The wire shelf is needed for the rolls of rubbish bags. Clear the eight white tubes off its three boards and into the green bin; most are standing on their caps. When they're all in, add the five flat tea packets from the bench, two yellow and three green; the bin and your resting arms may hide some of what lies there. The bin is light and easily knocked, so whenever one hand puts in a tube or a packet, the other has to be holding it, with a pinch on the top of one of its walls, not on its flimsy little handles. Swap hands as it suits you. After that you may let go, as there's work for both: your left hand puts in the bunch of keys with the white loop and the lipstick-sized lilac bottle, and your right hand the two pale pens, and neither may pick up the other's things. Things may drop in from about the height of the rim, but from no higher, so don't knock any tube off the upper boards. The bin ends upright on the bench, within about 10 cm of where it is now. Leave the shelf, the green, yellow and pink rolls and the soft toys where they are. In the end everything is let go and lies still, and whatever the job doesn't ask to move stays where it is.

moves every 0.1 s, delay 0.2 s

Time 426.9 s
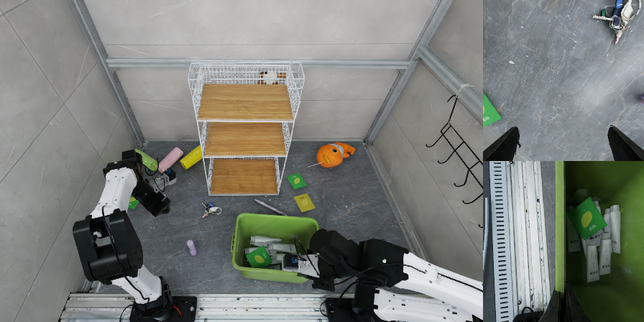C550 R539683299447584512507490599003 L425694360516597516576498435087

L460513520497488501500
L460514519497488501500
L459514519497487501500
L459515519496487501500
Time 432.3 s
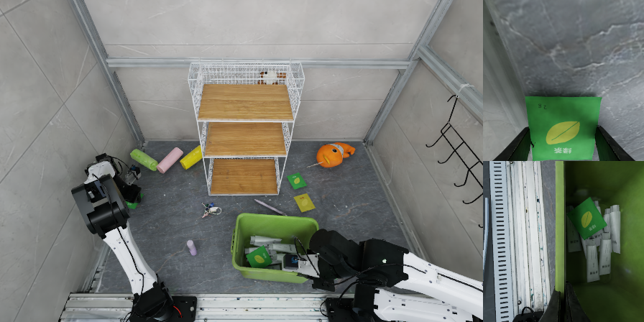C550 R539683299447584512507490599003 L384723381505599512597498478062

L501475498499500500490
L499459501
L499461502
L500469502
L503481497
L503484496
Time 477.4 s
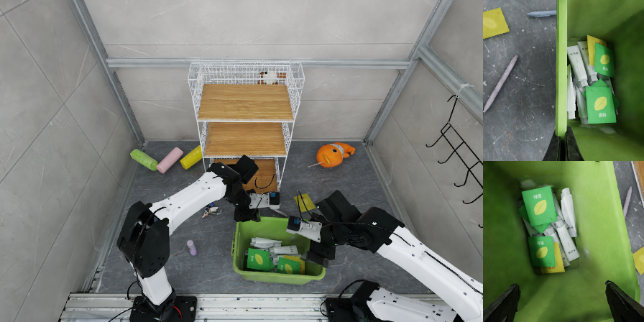C550 R546680319456588518527494596087 L514687341549586486495487401003

R508482520498508504500
R507485525496510503500
R507486524496509503500
R507488528496511503500
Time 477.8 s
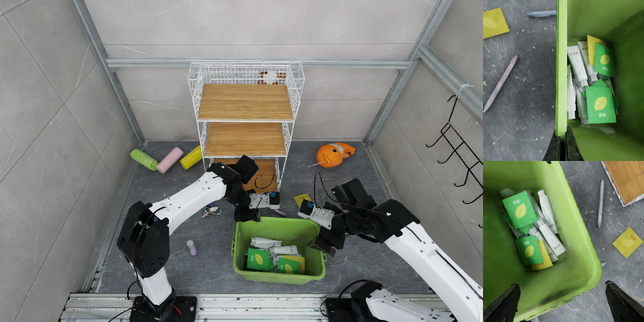C550 R553674328456586525544496590087 L514687341549586486495487401003

R506490531495512503500
R505491526496511503500
R505494530495513502500
R506497532495514501500
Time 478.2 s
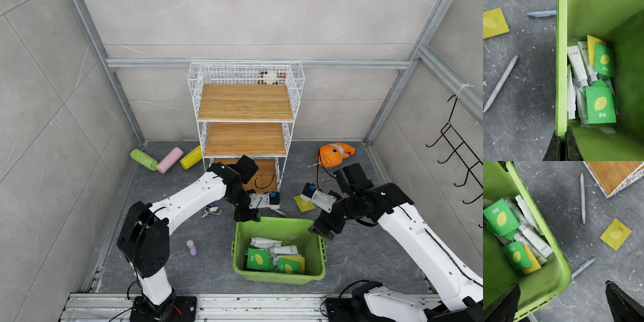C550 R557673338461588526555500583087 L514687341549586486495487401003

R505495529497512501500
R506501532497514499500
R508504535497515498500
R507501532499513499500
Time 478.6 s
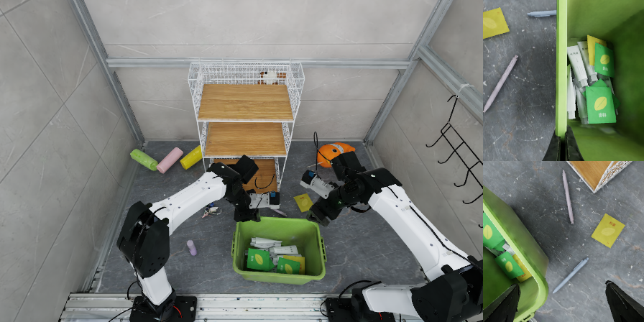C550 R558675347464590524565506576087 L514687341549586486495487401003

R509507534499514498500
R509510534499515497500
R507506529500513497500
R507512531500514496500
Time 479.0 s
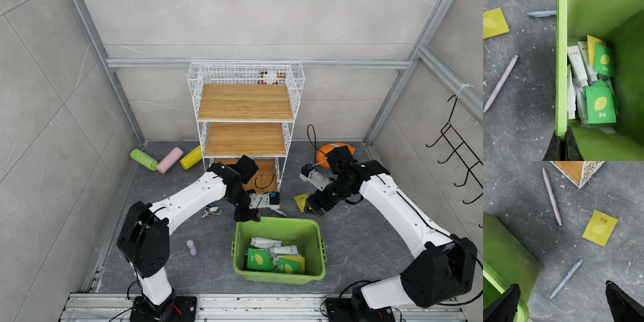C550 R560679354469592522573508568087 L514687341549586486495487401003

R508516531500515495500
R506511527501512497500
R506516527500512496500
R506519528500513495500
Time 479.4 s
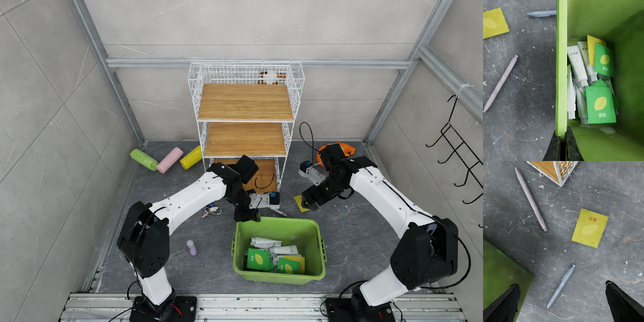C550 R561687362478595521582507556087 L514687341549586486495487401003

R506515525500511496500
R506518524499511496500
R506516523500511496500
R505515524500510496500
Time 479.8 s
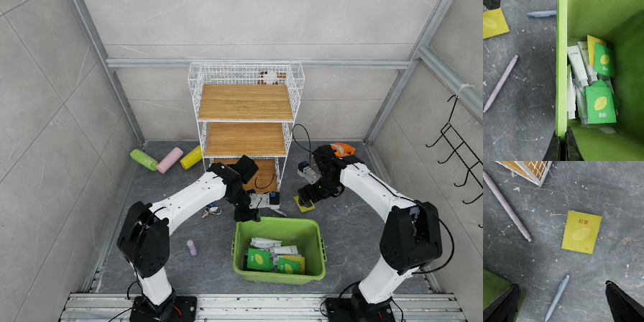C550 R563695368485597519588505547087 L514687341549586486495487401003

R504510519501508497500
R504507517501507497500
R504504516501506498500
R504505516501505498500
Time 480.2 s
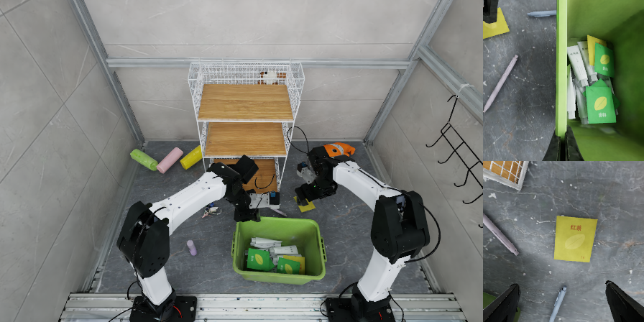C550 R564702372490598517592503540087 L514687341549586486495487401003

R504506514500505498500
R503505512500504498500
R503503512500504498500
R503502512501503499500
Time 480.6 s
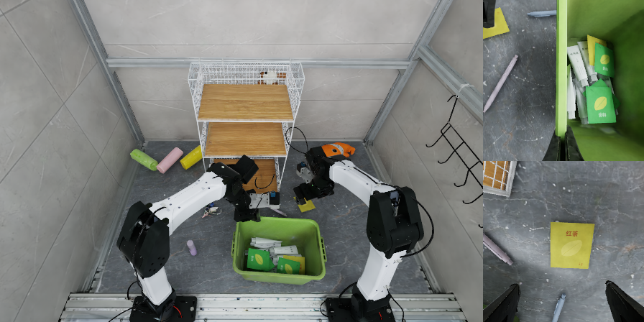C550 R564705374492598516593502536087 L514687341549586486495487401003

R504503512500503499500
R504501511501503499500
R503499509
R503497507
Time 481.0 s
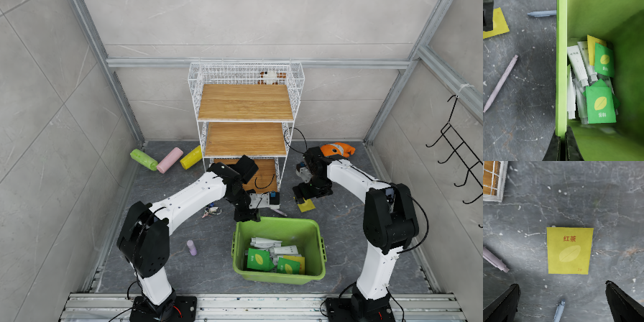C550 R564708376494599515594501534087 L514687341549586486495487401003

R503496506
R503496506
R503496506
R502497505
